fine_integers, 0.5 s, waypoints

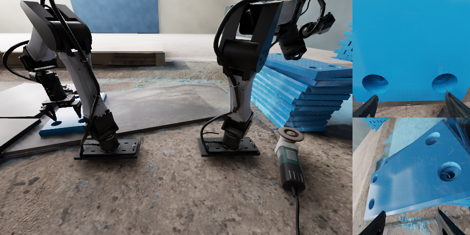R 208 -502 328, 40 -76 -51, -80 -3 -60, 68. L 152 457 60, 0 -2 -100, 21 -98 2, 91. Camera -416 4 419, 84 -4 -54, -4 -100 1
20800,-50209,32839,15604,-20758,14687,6777,15174,45686,6013,30996,3354,-102,9112

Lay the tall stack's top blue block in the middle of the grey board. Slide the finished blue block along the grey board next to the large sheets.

25621,-45315,30520,6797,-23136,20258,6894,19016,43317,18449,29996,-992,7384,9180
